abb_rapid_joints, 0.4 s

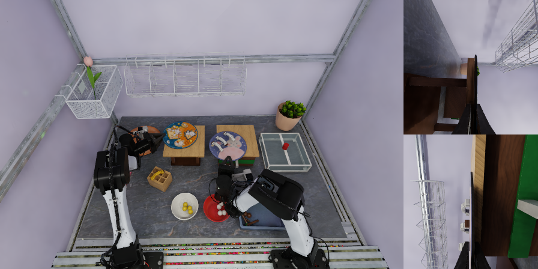R joints 52 121 46 74 67 90, 380 -70 122, 97 -26 -2, -2 -2 -100, 8. L joints 10 133 69 62 64 -90, 529 243 120, 59 -81 -2, 3 0 100, 7. Camera -113 52 887, 64 0 -77, -2 -100 -1
T_ROB_R: MoveAbsJ [51.9,121.4,45.9,74.3,66.5,89.7], vmax, fine, tool0;
T_ROB_R: g_MoveTo 7.6;
T_ROB_L: MoveAbsJ [10.1,133.0,69.4,61.9,64.1,-89.9], vmax, fine, tool0;
T_ROB_L: g_MoveTo 6.9;

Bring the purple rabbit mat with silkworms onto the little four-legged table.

T_ROB_R: MoveAbsJ [51.8,120.2,45.9,72.3,66.5,90.8], vmax, fine, tool0;
T_ROB_R: g_MoveTo 0.0;
T_ROB_L: MoveAbsJ [10.0,131.9,69.4,60.0,64.1,-89.3], vmax, fine, tool0;
T_ROB_L: g_MoveTo 0.0;
